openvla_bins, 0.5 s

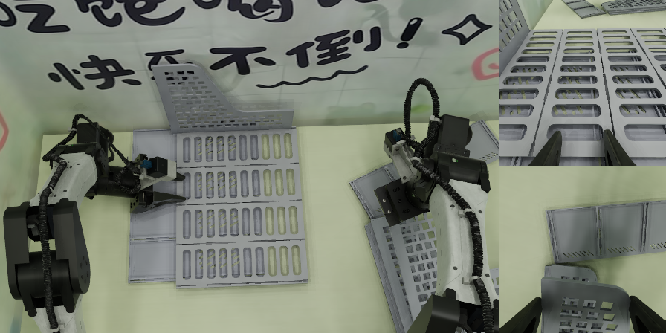R 283 58 993, 0 18 98, 93 -36 7, 84. L -139 43 1084, 90 12 42, 5 93 -36, 40. Camera 1050, 0 -36 -93

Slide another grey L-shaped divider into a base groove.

107 92 77 184 118 139 191 128 128 128 128 128 128 109
